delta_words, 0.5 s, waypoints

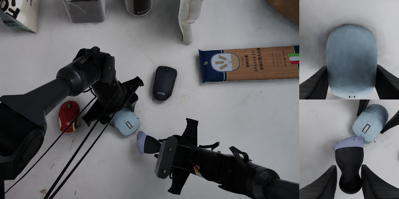R 31 913 174, -58 74 35, 25 -24 94, 28. L -73 963 271, 17 97 -20, 78 -1 62, 55. Camera 987, 0 95 31, 100 0 0

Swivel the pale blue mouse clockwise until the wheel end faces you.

R right 0 close 28 L left 2 down 1 near 4 cw 38 tipleft 1 close 8
